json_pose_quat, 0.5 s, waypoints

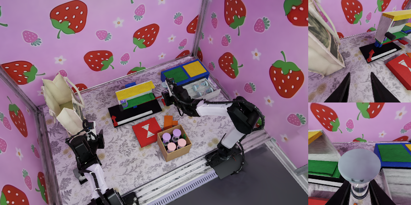R 416 -160 160, 90 10 -42, 7 -99 -8, 35. L 345 268 163, 82 -39 -42, -43 -90 0, 45. Camera -185 196 1096, 50 -24 -83, -43 -90 -1
{"right": {"position": [0.416, -0.160, 0.160], "rotation": [0.055, -0.842, -0.008, -0.536], "gripper": 0.035}, "left": {"position": [0.345, 0.268, 0.163], "rotation": [0.120, 0.823, -0.186, 0.524], "gripper": 0.045}}

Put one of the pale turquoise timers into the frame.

{"right": {"position": [0.436, -0.128, 0.180], "rotation": [0.093, -0.765, 0.113, -0.627], "gripper": 0.024}, "left": {"rotation": [0.121, 0.823, -0.186, 0.523], "gripper": 0.046}}
